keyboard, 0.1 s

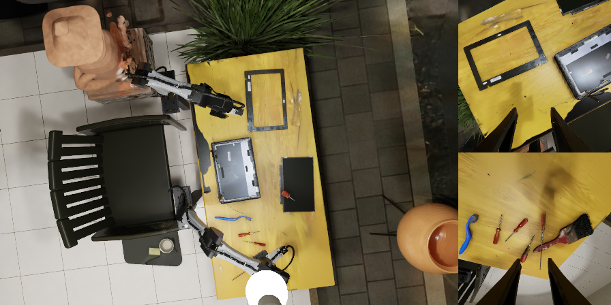R 113 1848 -497, 5 100 -3, 57 -5 -82, 42. L -51 1812 178, 43 89 -15, -33 0 -94, 50. Camera 1994, -3 100 -1, 100 3 0

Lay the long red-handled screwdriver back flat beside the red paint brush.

esc
